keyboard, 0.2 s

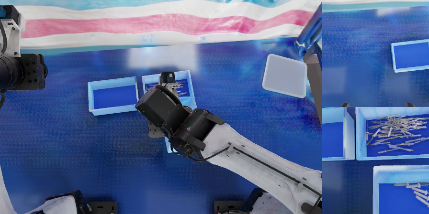R -4 718 241, -20 86 47, 98 16 12, 3. L -275 540 279, -1 88 47, 100 1 1, 51. Camera 851, -1 94 35, 100 1 0

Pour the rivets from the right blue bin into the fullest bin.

R> d1 f1 x3
